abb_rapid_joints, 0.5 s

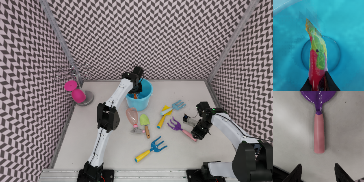R joints 2 78 53 -64 0 -46, 215 -295 79, -1 0 -100, 74 -67 -1, 57. L joints -25 137 141 -72 -8 -29, 503 88 145, 38 -4 -92, 8 -99 8, 18. Camera -106 69 884, 64 1 -77, 0 -100 -1
T_ROB_R: MoveAbsJ [2.1,78.4,52.6,-63.7,0.0,-45.6], vmax, fine, tool0;
T_ROB_R: g_MoveTo 57.4;
T_ROB_L: MoveAbsJ [-25.2,137.3,141.4,-71.8,-7.7,-29.4], vmax, fine, tool0;
T_ROB_L: g_MoveTo 17.9;

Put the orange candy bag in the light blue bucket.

T_ROB_R: g_MoveTo 57.7;
T_ROB_L: MoveAbsJ [-25.2,137.6,141.9,-71.6,-7.7,-29.4], vmax, fine, tool0;
T_ROB_L: g_MoveTo 0.0;
